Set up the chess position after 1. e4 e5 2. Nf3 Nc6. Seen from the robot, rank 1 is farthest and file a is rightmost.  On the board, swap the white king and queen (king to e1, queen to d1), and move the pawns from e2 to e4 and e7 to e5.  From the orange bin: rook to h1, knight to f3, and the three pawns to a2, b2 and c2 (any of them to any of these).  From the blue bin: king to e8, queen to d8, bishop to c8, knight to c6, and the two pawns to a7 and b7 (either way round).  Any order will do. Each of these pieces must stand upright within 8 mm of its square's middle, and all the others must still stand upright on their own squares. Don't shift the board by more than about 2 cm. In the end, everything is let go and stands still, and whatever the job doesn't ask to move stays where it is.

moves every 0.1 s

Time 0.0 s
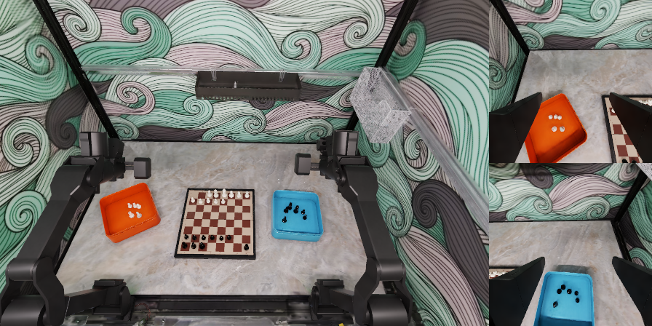C549 R559646378499564577600501500086 L406650377499568573600501501087

L503502500
L505504501499501500500
R499506500499501500500 L519514503496503500500
R499509500498502500500 L531523503493505500500
R495526498495506500500 L546534504490507500460
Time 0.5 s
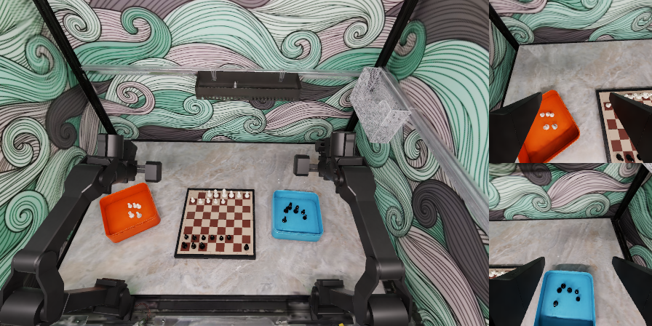C549 R558649377501565576600501498086 L415657378503573568600501495079

R492540498491509500500 L554539506488507500460
R487551497487514501500 L560542506487508501460
R486554496484518502500 L560541506488509501469
R483555495482520503500 L561540506488509502490
R483555494482521505500 L561540507487509502500
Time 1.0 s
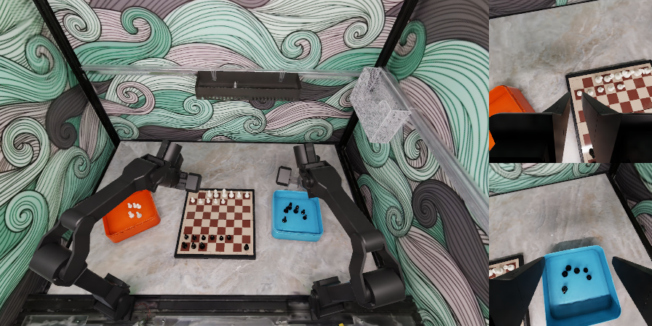C549 R551675374517582554596499471086 L445679380509587549598501480016

R482554495483520506460 L559540507488509503500
R483554496484520507460 L559540506488509503500
R486551497487516506460 L550534505490507502500
R489548497490513506470 L542529503492506502500
R493532498495508504492 L524517503495503501500
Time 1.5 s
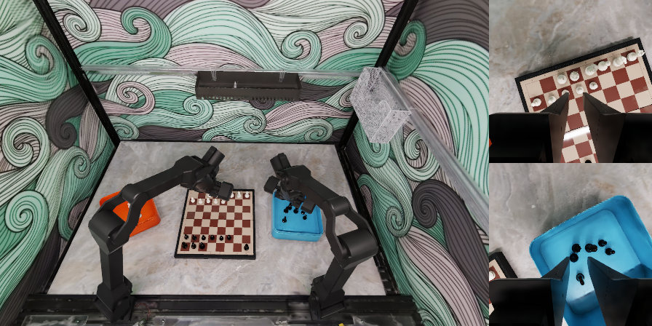C549 R544700371521594528584498445021 L469697381510594532595501468018

R496518499498504502500 L512509502498502501500
R499506500 L504502501
R499502500 L502500501
hold
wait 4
L500507499500500499500
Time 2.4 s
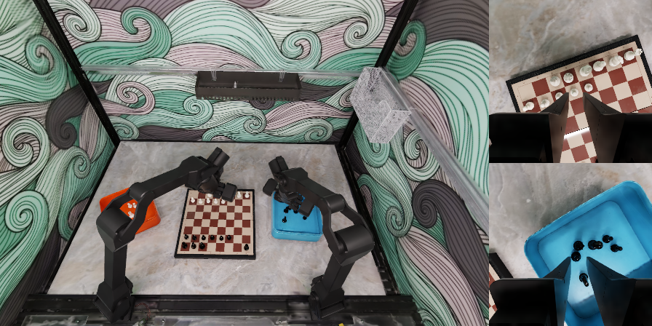C549 R543703371521594527582498443019 L471699382510595531594501467018

L500514499500500498500
L500523499
L500526499
L500524500
L500520500
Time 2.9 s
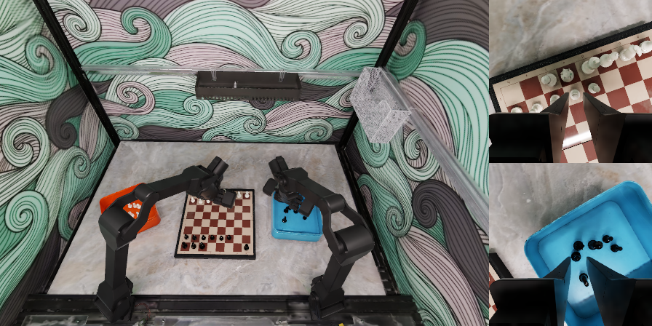C549 R543703371521594527582498443019 L471709381511595531594499467018

L501512500
L501506500
L500502500500500500482
L500501499500501500482
L500501499500500500494
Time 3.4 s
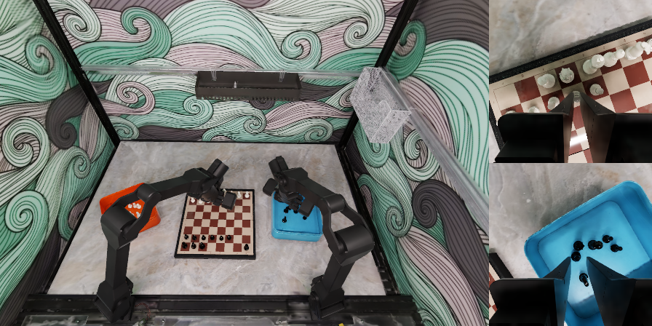C549 R543703371521594527582498443019 L471712381511594531594499467006

L501500500500500500495
L500492493500500500495
L500484487500500500495
L500482472
L501484459
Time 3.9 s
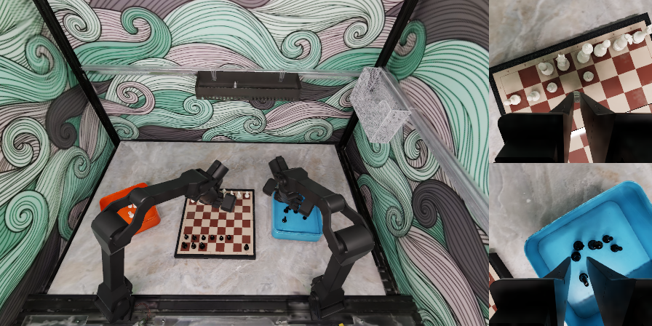C549 R543703371521594527582498443019 L471706374511594531594500467006

L500494465
L501500479
L499502492
L500500498
hold
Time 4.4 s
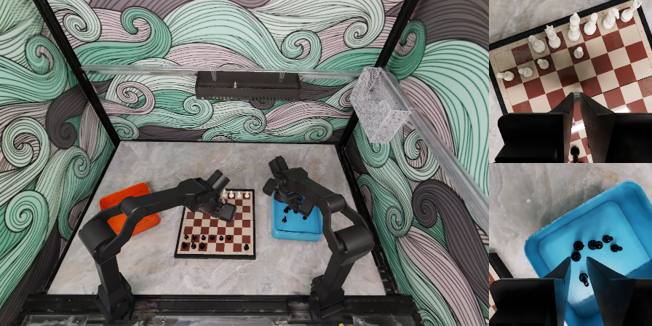C549 R543703371521594527582498443019 L471705366511594531594500467006

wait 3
R500506500 L499505500
R500512499501501499500 L499511500
R500519499 L500515500
R500523500 L501516500
R500520500 L500511500
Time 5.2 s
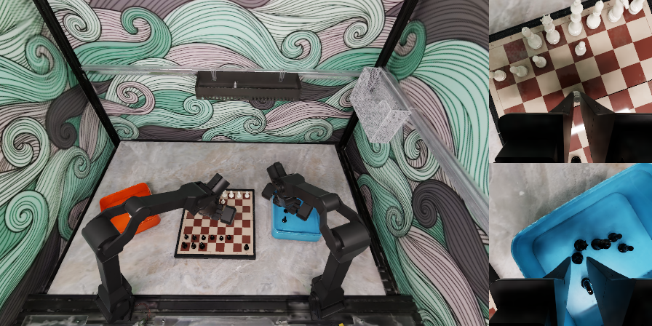C549 R543710371522594528582498443019 L471711366511594531594500467006

R500516500 L500506500
R500510500 L499503500499500500514
R500506499 L500501500499500500513
R501502500500500500486 L500500500499500500512
R501501500499500500486
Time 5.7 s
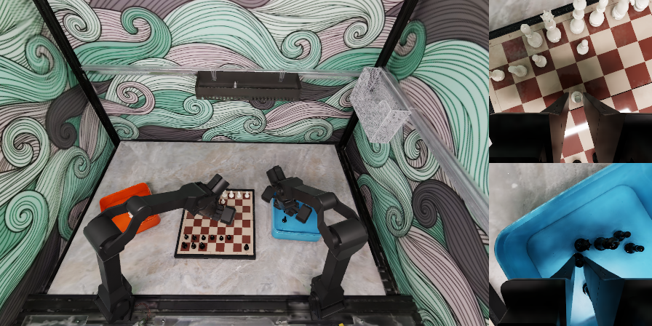C549 R543714371522594528582498443009 L470712366511595531595500467017

L501492500
L500484499
R500494499 L497471500500499499507
R499486498 L494462499500498499507
R490465493500492500500 L479474500500492500500
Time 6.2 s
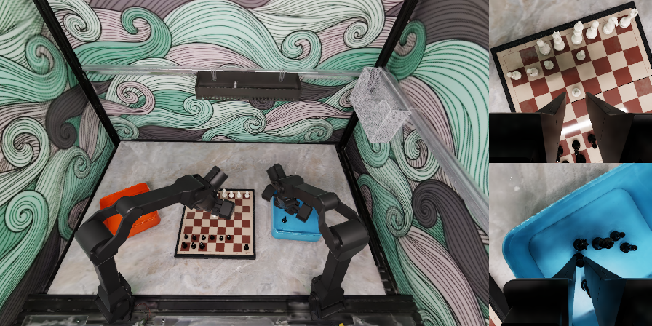C549 R543710370521594527583497444007 L469700366511595531595499469025

R482448488500485500500 L465490500500486500500
R467454477500473499500 L447501501500479500500
R456469470500464499500 L437500500500475500500
R448488465500459499500 L429500501499472500500
R446497464499458500500 L428501500499471500500
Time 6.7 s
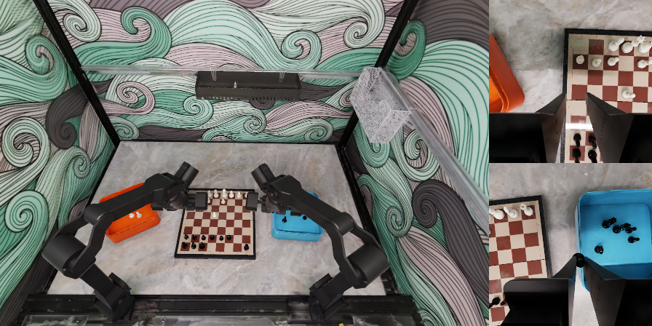C549 R523694358505594534600497495007 L440699366498595532600499509025

R447506463499458499500 L427501500500471500500
R446509463500458500500 L428501499500472500500
R447513464500457499500 L429501499500472500500
R447516464500457499500 L430501499499473500500
R453515467500462500500 L442512499500477500500
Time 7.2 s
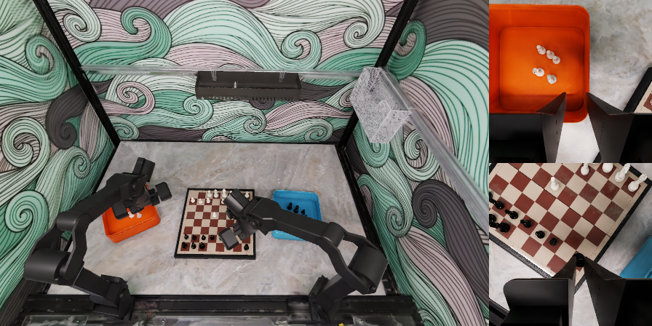C549 R496700340481594528577497563007 L404700366483594528584499554025

R458513470500467500500 L454523500500482500500
R473507481500479500500 L473524500500489500500
R486503490500489499500 L486517500500494500500
R496500498500496500500 L496509500
L499503500
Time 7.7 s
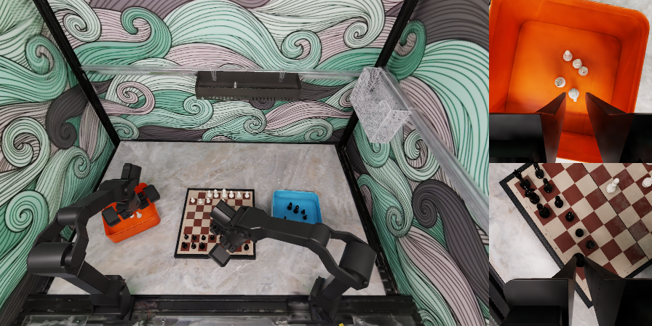C549 R486703333474594521558498581007 L394708365479594525576499565025

hold
hold
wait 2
R498507499
R497513498499499501500
R498519498
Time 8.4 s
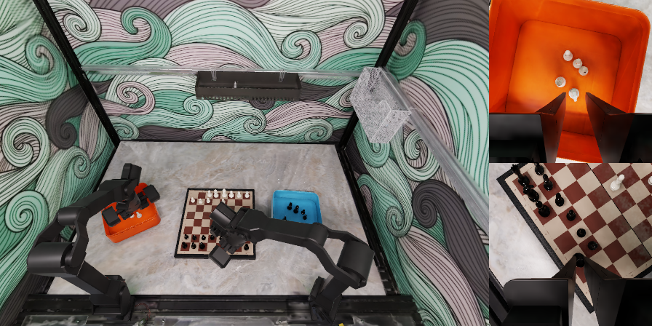C549 R486706333473594520557499582007 L394708365479594525576500565025

R499519500
R501514501
R500507500
R500503500500500500513
R501502500500500500513
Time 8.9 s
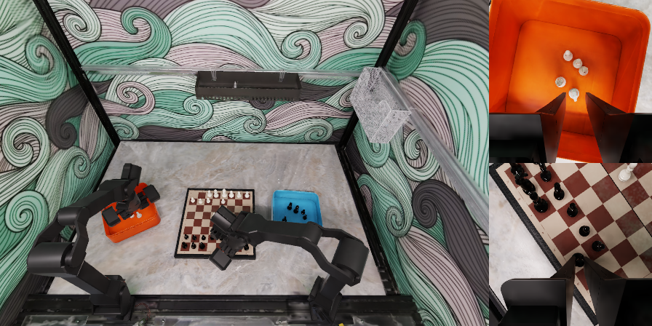C549 R486711333473594520557499582017 L394708365479594525576500565025

R501501500500500500510
hold
R500492500
R500484500
R497479502
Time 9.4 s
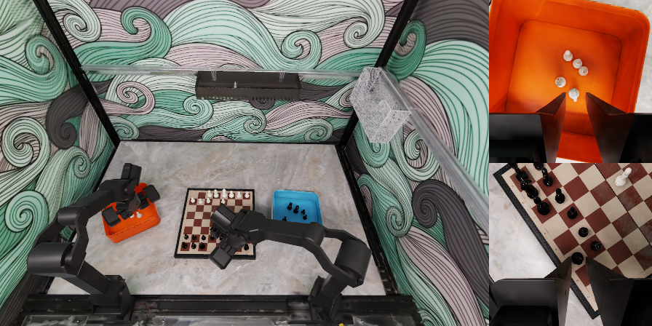C549 R486707333473594520557499582018 L394708365479594525576500565025

R495478503
R484486509
R473495515
R468501517
R469500518
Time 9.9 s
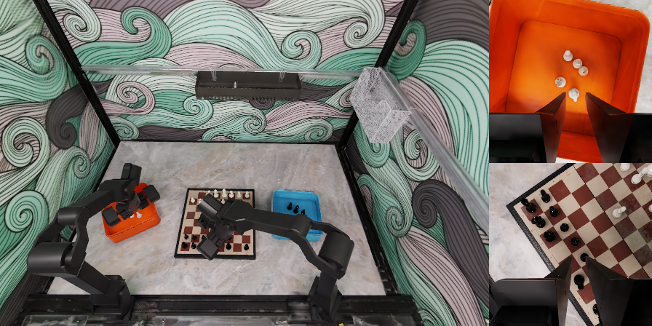C549 R475703339472594520556499583018 L394708365479594525576500565025

R480501512
R489501507
R496501502
hold
hold
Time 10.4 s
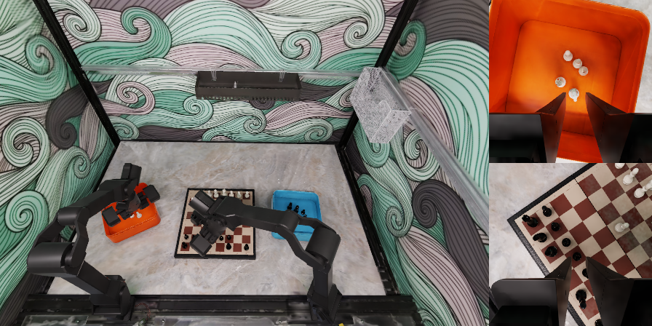C549 R470703341473594520556499583018 L394708365479594525576500565025

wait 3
R501507501
R501514501
R500520500
R500521500
R500514500
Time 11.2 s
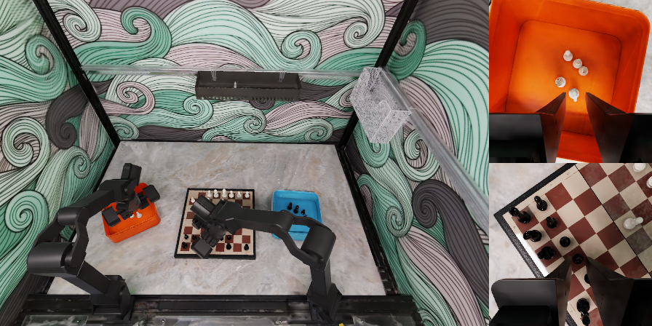C549 R470711341473594520557499582018 L394708365479594525576500565025

R500508500
R500502500501500500482
R500502500500500500482
R500500500500500501493
R500500500500500500495
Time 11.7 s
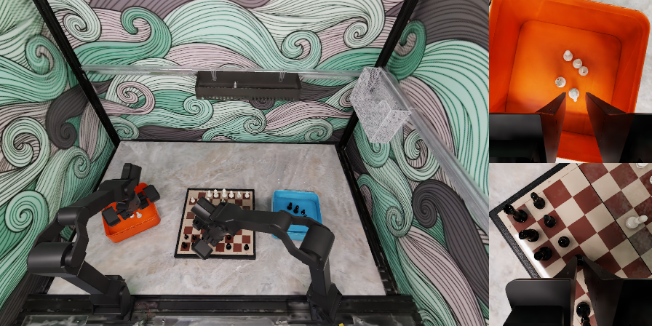C549 R470712341473594520557499582006 L394708365479594525576500565025

R500492506500500500495
R500483511500500500495
R501477527
R501474539
R501485534
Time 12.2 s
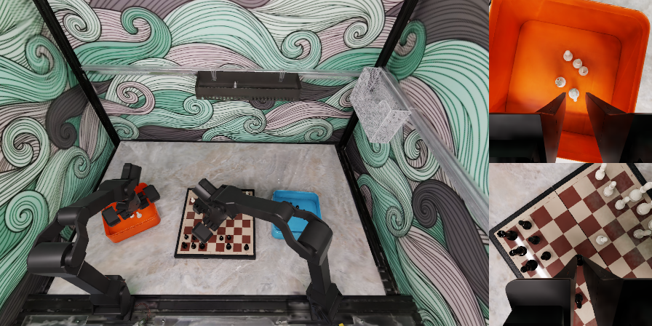C549 R471703353473594521557499582006 L394708365479594525576500565025

R501498521
R499503507
R499500503
hold
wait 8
R500507499 L500506500
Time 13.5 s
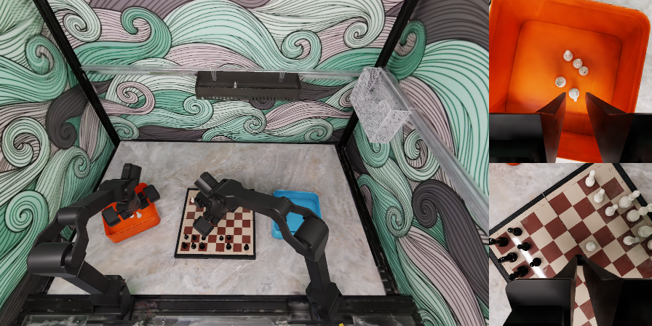C549 R471704356473594520557499582005 L394708365479594525576500565025

R499514498 L499512499
R499519499 L499517499
R499520500 L500518500
R499514500 L500513500
R500507501 L500507500
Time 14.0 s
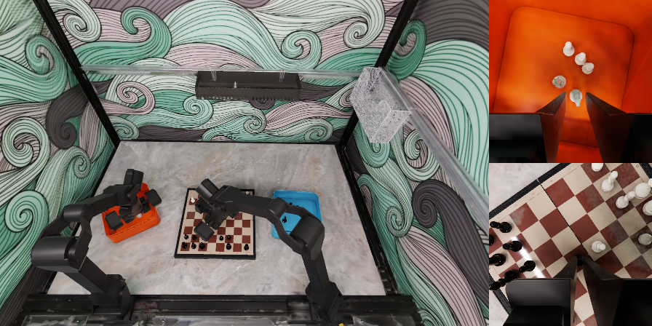C549 R470712356473594520557499582005 L394715365479594525576500566025

R500502501501500500514 L500502500500500499482
R500501501501500500514 L500501500499500499482
R500500500500500500513 L500500501500500500495
hold
R500492500 L500493500
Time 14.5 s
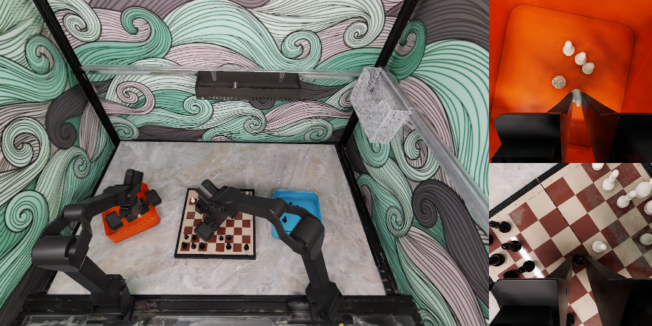C549 R470712356473594520557499582017 L394715365479595525575499566008

R500484500 L501485499
R504472501500500500507 L510465501500505500500
R506464502501501500507 L518450502500509500500
R522476506 L536458505501519500500
R536492509 L551475506500526500500
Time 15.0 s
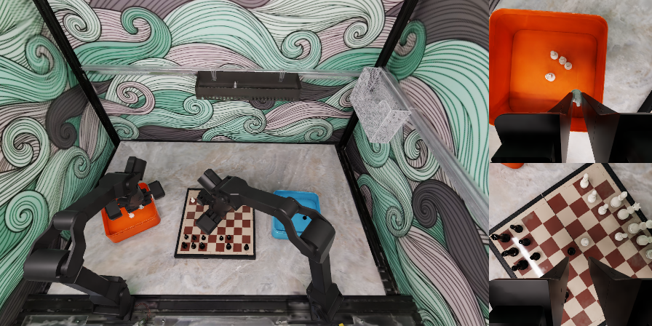C549 R476700357473594521558498582024 L404698366484595528586500551008

R554502513499502500500 L564491508500533500500
R563501516 L569497508500535500500
R569500517500502500500 L572504508501537500500
R570501517501502499500 L572506509501537500500
R571501517501503499500 L570510508501536501500
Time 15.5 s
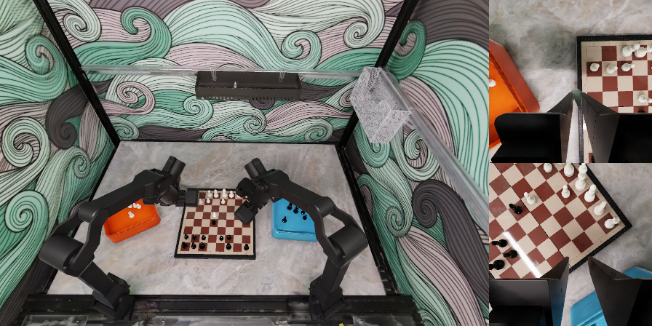C549 R508700366474594521561499580024 L439699371504595532600499491008

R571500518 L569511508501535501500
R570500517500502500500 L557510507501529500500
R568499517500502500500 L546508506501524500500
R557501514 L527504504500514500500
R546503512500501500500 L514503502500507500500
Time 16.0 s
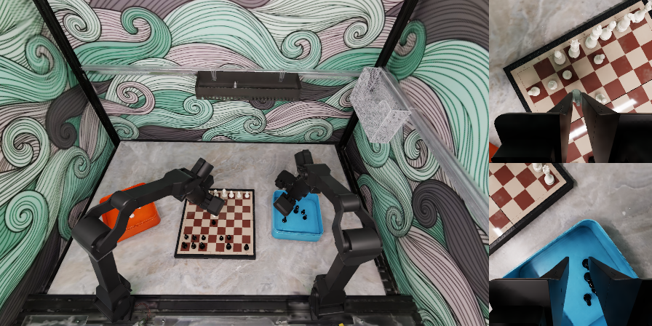C549 R541701374474594522563499577024 L463704373516595528588499452008

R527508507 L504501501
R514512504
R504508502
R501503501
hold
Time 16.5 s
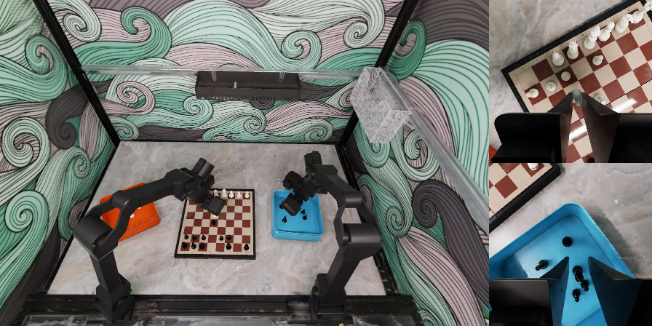C549 R546704376474594522564500577024 L463704374516595528588499452008

hold
hold
R497499501500501500500 L500506500
R494498501500502500500 L501513500
R485499502500505500500 L500520500
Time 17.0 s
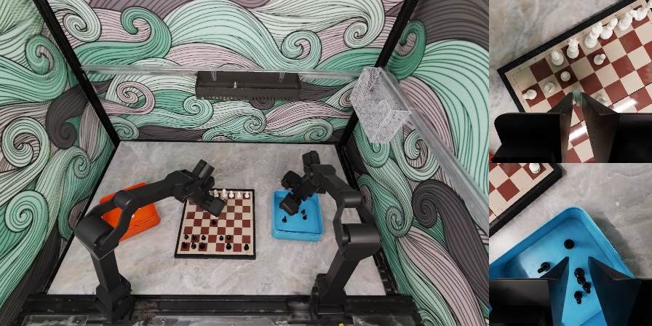C549 R544704376475594522565500576024 L463707374517594528588499452008

R479500504500507500500 L500521500
R482500503500506500500 L500515500
R490500502500504500500 L500509499
R496508501 L500503499500500501517
R499516501 L500502499500500501517
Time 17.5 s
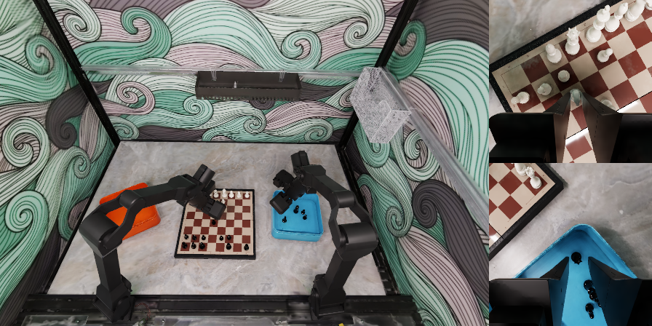C549 R538705377476594524570499571024 L464712374517594528587499451021

R500522500 L499502499499500501511
R501522501
R501516500 L500492500
R500510499 L500484500
R500503500500500500482 L499471500
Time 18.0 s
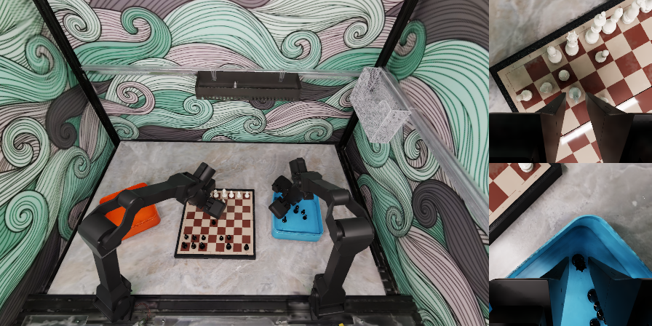C549 R538713377476594524570499571018 L464708373516595528587499452025

R501501500500500500482 L498462499
R501500500500501500495 L488473498500497500500
L478489498500494500500
R500493499 L457500496500487500500
R501485499 L442500495500483500500
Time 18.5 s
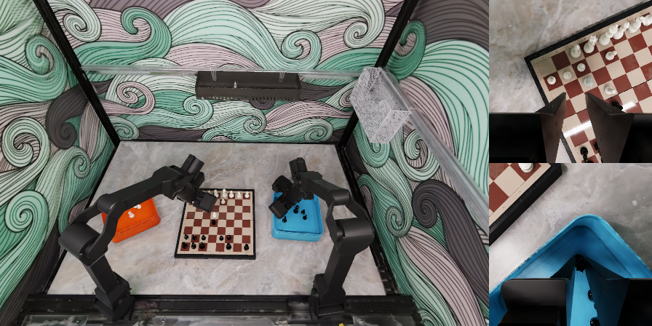C549 R538712377477594524570500571010 L452699372513595530593499462025

R500466500 L430501494500479500500
R499451499 L425501493499478500500
R491460493501499500500 L423501492499477500500
R483477487500498500500 L423501492500477500500
R466492475500495500500 L424502492500478500500
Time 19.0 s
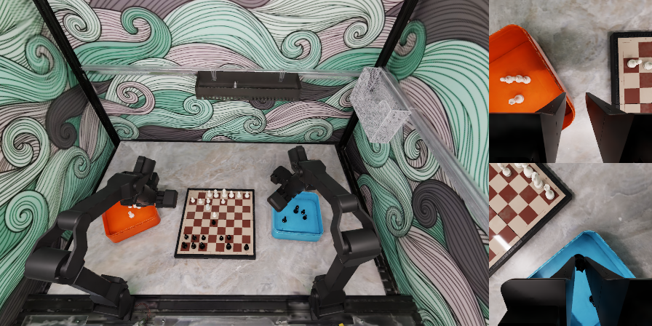C549 R533696373476594524569499573010 L413699369500595532600499501025

R454497466500494501500 L425502492500478500500
R444501459499493501500 L436513493500481500500
R441501458499493500500 L447524494499484500500
R439501456500493500500 L468524496499491500500
R439500456500493500500 L484517498500496500500
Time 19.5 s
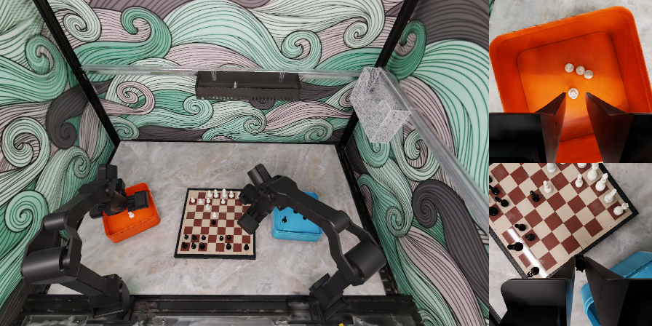C549 R505695353473594520559499581010 L387706366492595531596499527025

R440503456500493500500 L496509500
R440506457500493500500 L499503500
R449507464500494501500
R458507470500495501500
R475505482
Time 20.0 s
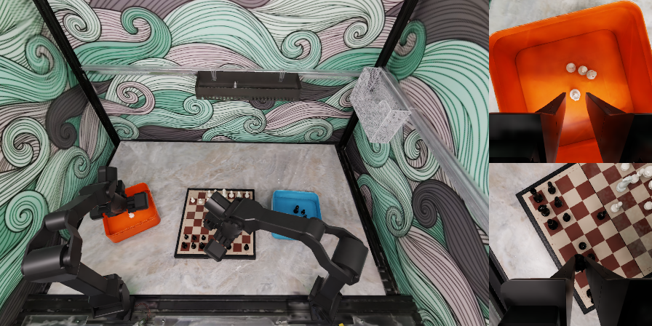C549 R480699334471594517550500587010 L387708366492595531596499528025

R487502491
R496501498
hold
hold
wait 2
R500505501 L500505500
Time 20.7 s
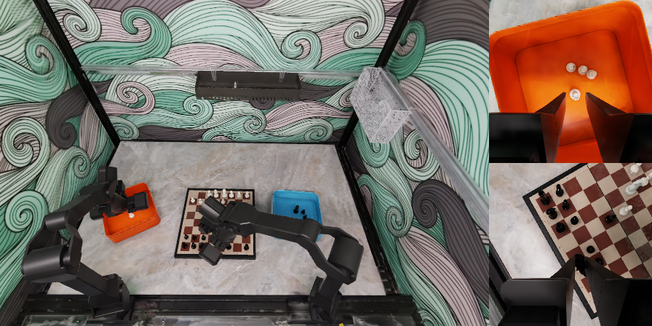C549 R477699333471594517550499587010 L387708366492595531596499528025

R500511501 L501510500
R501518500 L501514500
R500522500 L500514500
R500521500 L500510500
R500517500 L500506499
